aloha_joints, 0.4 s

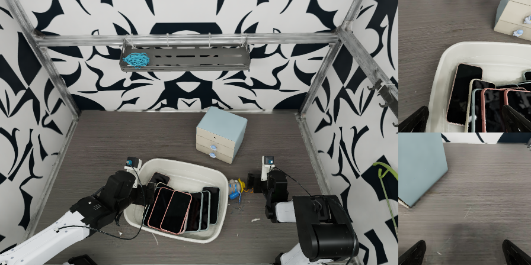R joints 1 92 20 40 0 0, 371 -299 50, 85 1 -53, 1 -100 0, 91. L joints -36 62 37 -19 -13 -19, 282 153 144, 70 -22 -68, -22 -97 10, 91. Camera -95 -42 910, 62 -1 -78, -1 -100 0
[-0.635, 1.088, 0.653, -0.326, -0.229, -0.338, 1.00, 0.015, 1.601, 0.357, 0.701, 0.004, 0.003, 1.00]

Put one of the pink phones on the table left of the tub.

[-0.842, 1.189, 0.798, -0.522, -0.318, -0.521, 1.00, 0.015, 1.601, 0.357, 0.701, 0.004, 0.003, 1.00]
